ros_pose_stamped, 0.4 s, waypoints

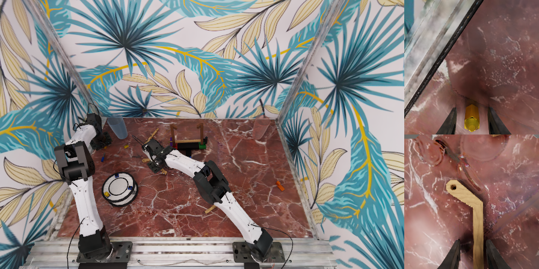R 397 164 17, 32 37 -88, 76 -65 0, 33. L 518 476 17, 25 18 -95, 58 -81 0, 36. Camera -110 -60 911, 63 -2 -78, 0 -100 2
right_pose: {position: {x: 0.3975, y: 0.1641, z: 0.0169}, orientation: {x: -0.880, y: -0.405, z: -0.227, w: 0.103}}
right_gripper: {position: 0.0332}
left_pose: {position: {x: 0.5182, y: 0.4759, z: 0.0173}, orientation: {x: -0.940, y: -0.301, z: -0.150, w: 0.050}}
left_gripper: {position: 0.0361}

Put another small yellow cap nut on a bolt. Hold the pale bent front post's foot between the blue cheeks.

right_gripper: {position: 0.0000}
left_pose: {position: {x: 0.5189, y: 0.4762, z: 0.0187}, orientation: {x: -0.940, y: -0.302, z: -0.153, w: 0.050}}
left_gripper: {position: 0.0000}
